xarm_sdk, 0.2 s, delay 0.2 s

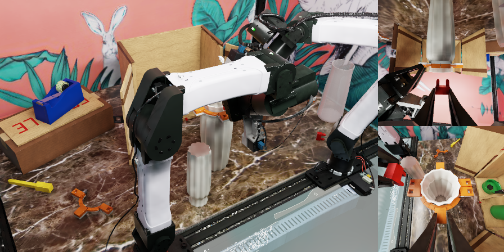R 201 -73 216, 7 72 -69, 99 -10 0, 19. L 139 1 264, 85 -8 -52, 8 100 -2, 25. Camera -474 480 797, 67 -40 -62, -51 -86 0
right.set_servo_cartesian([201.1, -73.1, 215.6, -179.9, -46.0, 84.2])
right.set_gripper_position(169)
left.set_servo_cartesian([138.9, 0.7, 263.7, -177.3, 58.5, 177.9])
left.set_gripper_position(218)

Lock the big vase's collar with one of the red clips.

right.set_gripper_position(67)
left.set_servo_cartesian([138.1, -9.7, 263.4, -178.1, 61.0, 176.6])
left.set_gripper_position(125)
